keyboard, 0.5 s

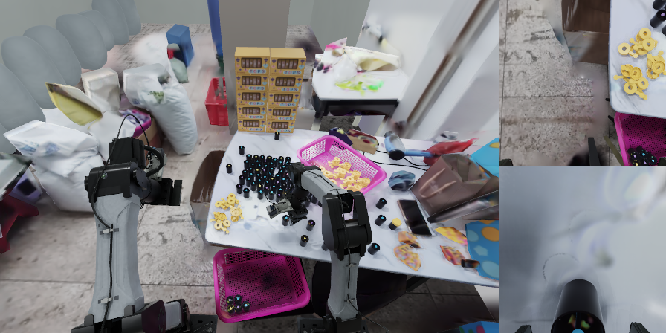R 153 805 467, -19 98 -8, -35 0 94, 63. L -246 529 379, 1 87 50, 100 0 -2, 92. Camera 846, 0 74 68, 100 0 0

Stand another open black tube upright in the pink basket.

R> x3
